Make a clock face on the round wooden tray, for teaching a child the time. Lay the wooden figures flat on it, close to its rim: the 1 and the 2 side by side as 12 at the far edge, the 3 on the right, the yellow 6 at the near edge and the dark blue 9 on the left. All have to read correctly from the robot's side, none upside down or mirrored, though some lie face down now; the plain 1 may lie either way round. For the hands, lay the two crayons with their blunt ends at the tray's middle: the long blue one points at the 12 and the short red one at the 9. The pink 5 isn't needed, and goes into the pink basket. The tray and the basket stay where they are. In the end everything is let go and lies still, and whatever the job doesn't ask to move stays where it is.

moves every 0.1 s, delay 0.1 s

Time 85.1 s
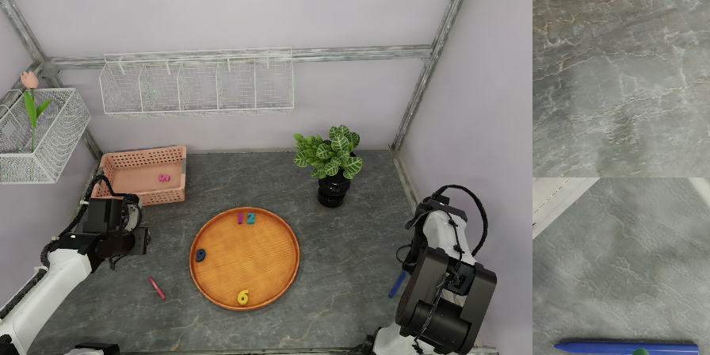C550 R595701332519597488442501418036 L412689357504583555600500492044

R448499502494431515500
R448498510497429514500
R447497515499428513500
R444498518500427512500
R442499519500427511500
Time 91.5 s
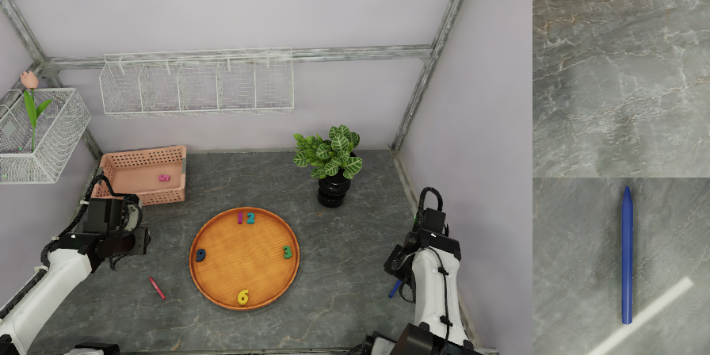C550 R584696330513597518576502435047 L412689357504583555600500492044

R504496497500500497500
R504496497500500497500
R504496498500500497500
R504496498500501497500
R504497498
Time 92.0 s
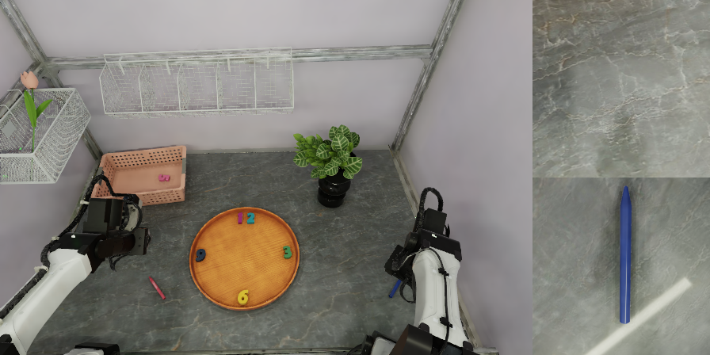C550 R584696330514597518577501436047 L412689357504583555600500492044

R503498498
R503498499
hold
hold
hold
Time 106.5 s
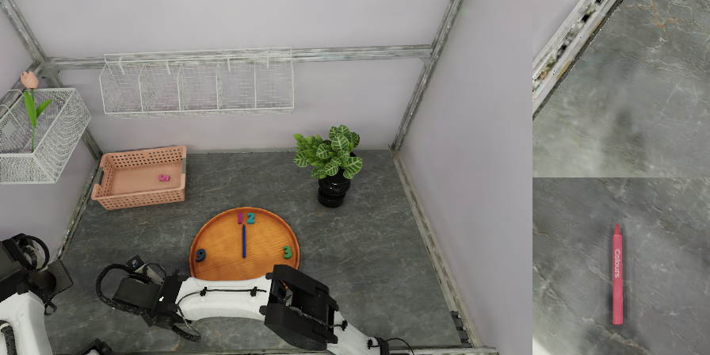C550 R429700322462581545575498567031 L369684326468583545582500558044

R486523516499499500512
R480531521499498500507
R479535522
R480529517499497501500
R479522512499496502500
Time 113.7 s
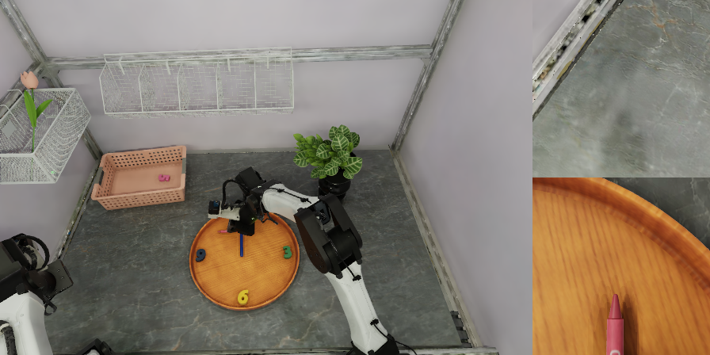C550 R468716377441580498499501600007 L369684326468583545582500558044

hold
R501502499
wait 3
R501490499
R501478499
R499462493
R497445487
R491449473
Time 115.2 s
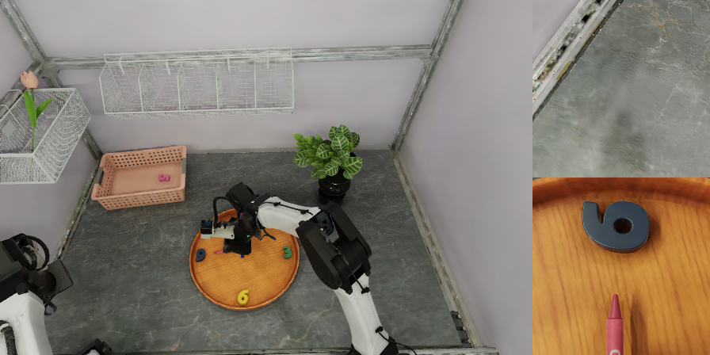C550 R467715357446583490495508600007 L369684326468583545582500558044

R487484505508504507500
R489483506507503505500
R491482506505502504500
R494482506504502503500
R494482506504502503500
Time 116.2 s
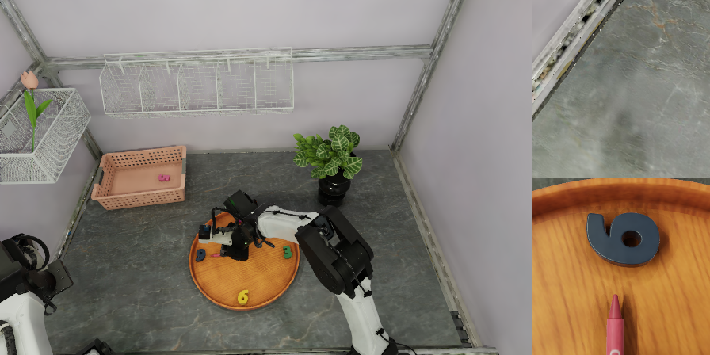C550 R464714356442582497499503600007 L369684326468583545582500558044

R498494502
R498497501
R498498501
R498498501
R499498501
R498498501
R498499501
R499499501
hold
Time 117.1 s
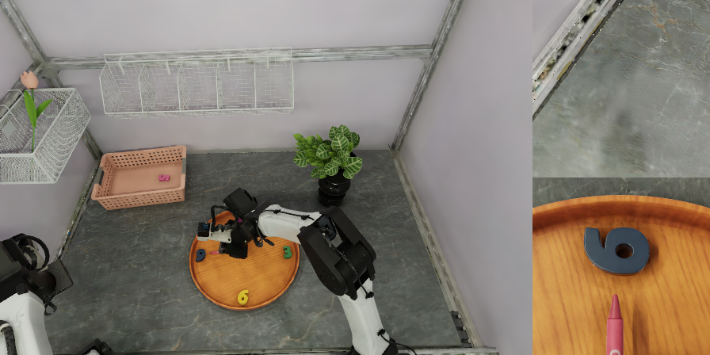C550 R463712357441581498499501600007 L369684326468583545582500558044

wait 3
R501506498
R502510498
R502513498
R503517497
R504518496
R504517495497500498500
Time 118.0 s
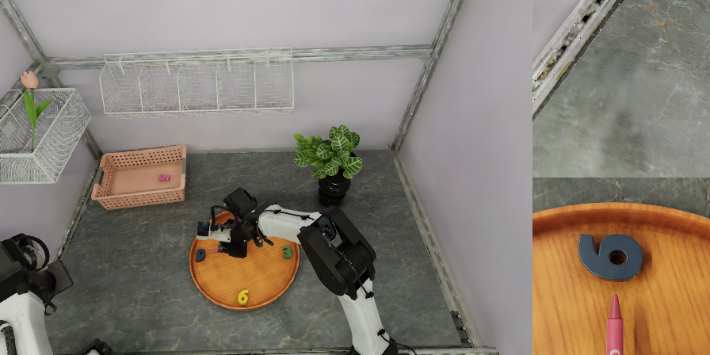C550 R463712358440580500499499600007 L369684326468583545582500558044

R504516496497500498500
R504516495497500498500
R504516495497500498500
R504516495497500498500
R504515495497500498500
R504513496497500498500
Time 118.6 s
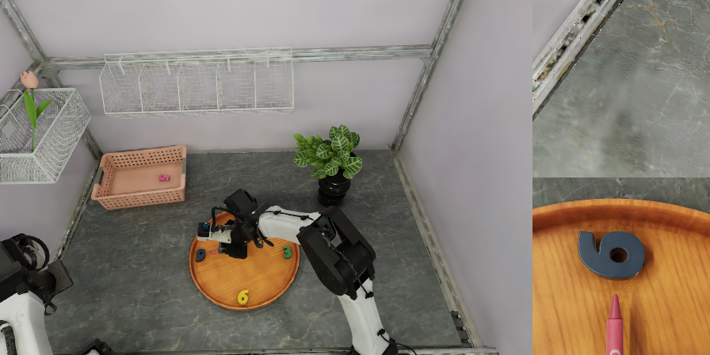C550 R463714358440580499499500600007 L369684326468583545582500558044

R503508498
R501502499
hold
hold
R500499501500500500524
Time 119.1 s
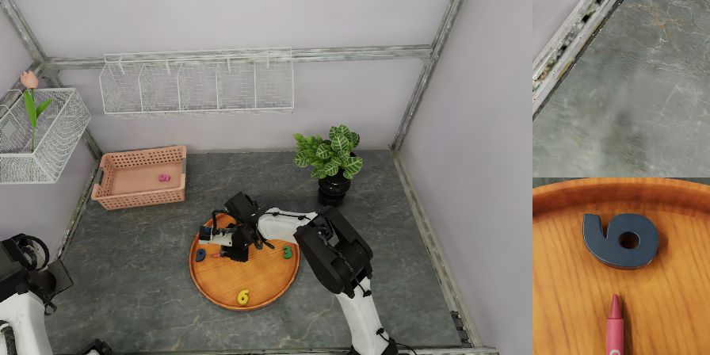C550 R464716357441581498498502600007 L369684326468583545582501558044

R500499501500500500524
R500499500500500500515
hold
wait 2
R500483500
R500467500
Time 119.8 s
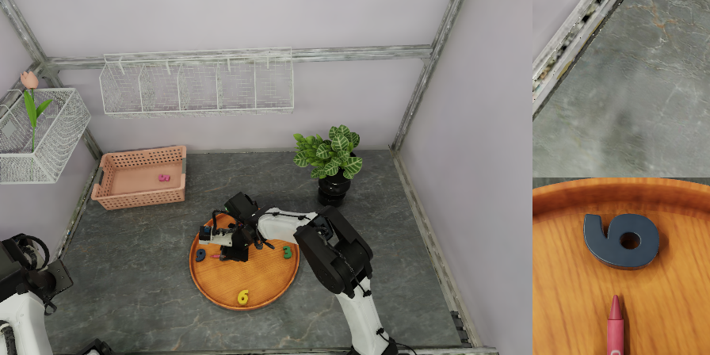C550 R464716356441581497498502600030 L369684326468583545582501558044

R514450501501503500500
R526434504502506501500
R552437504502519499500
R573451505501532497500
R588475501498544494500
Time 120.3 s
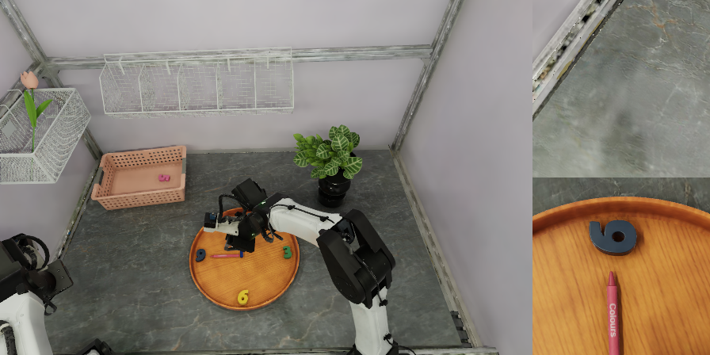C550 R472700357440580503507501600030 L369684326468583545582501558044

R591487503497551493500
R590489507498556494500
R590486512501558495500
R591484514503560497500
R593485513504560498500
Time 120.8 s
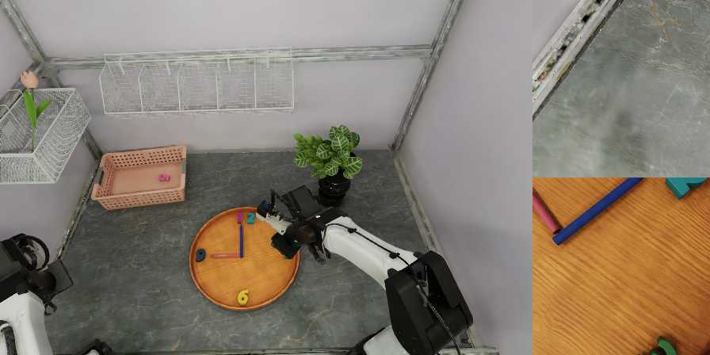C550 R507695356458585532564503577030 L369684326468583545582501558044

R592487510504557498500
R592489507503554498500
R583491504503541498500
R575492502502529498500
R548494499502516498500
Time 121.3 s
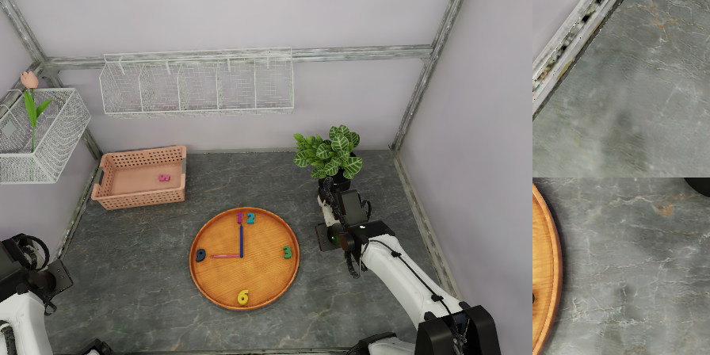C550 R541691360486584553597502523030 L369684326468583545582501558044

R524495498502507497500
R505497497501500497500
R502497498501499497500
R502496498502500497500
R502496499502500498500
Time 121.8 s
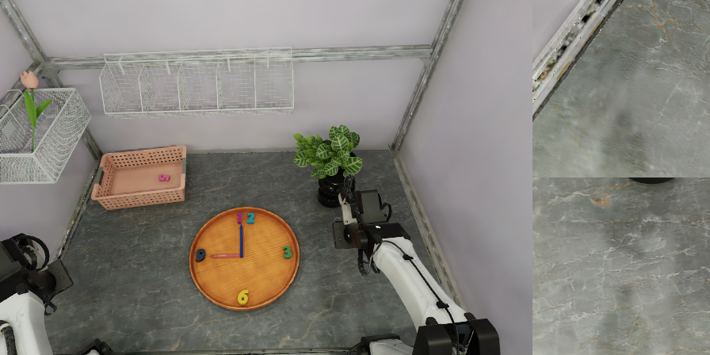C550 R550691360492584554599502512030 L369684326468583545582501558044

R502496499
R502497500
R502499500
R502500500
hold
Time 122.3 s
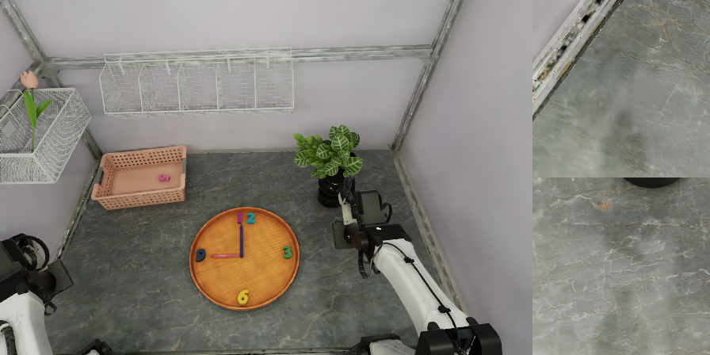C550 R550689360492583555599501513030 L369684326468583545582501558044

hold
hold
hold
hold
hold
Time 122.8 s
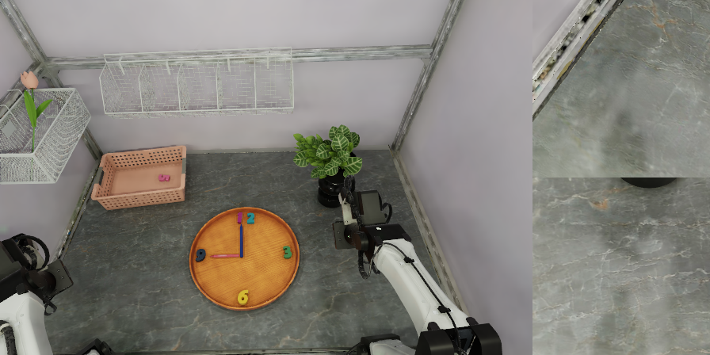C550 R550689360493583555599500512030 L369684326468583545582501558044

hold
hold
hold
hold
hold
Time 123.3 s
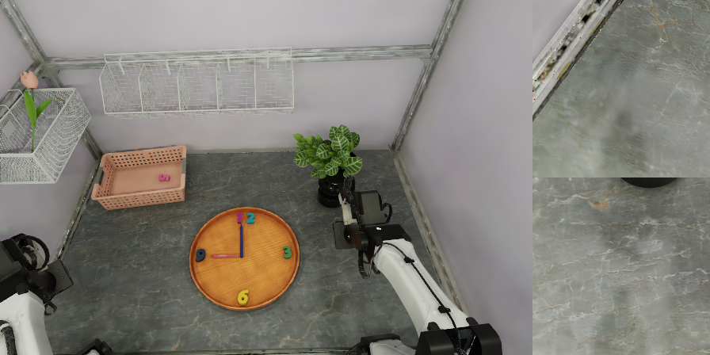C550 R550689360493583555599500512030 L369684326468583545582501558044

hold
hold
hold
hold
hold
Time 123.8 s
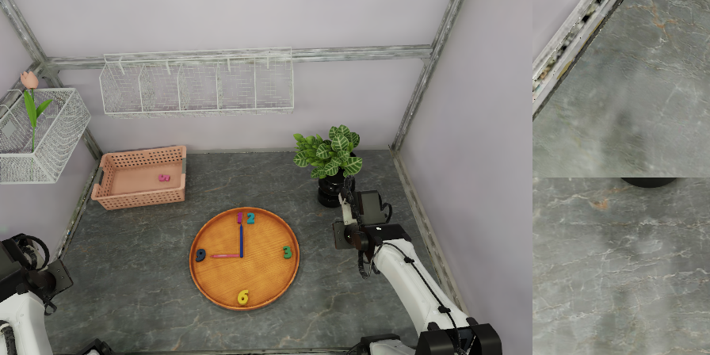C550 R550689360493583555599500512030 L369684326468583545582501558044

done
